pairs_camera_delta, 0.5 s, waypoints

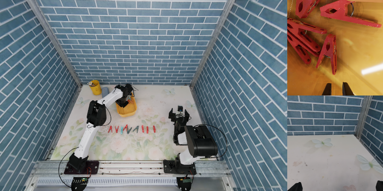R 265 113 890, 21 -65 73, 97 9 -20, 92. L -200 86 1024, -28 47 84, 75 65 -12, 15. Camera 879, 1 -64 -77

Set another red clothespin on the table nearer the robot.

R: position x=+0 y=+0 z=+0 rotation rx=+0.0 ry=+0.0 rz=+0.1 | L: position x=+0 y=-7 z=+14 rotation rx=+2.5 ry=-0.1 rz=+0.1 grip=+1
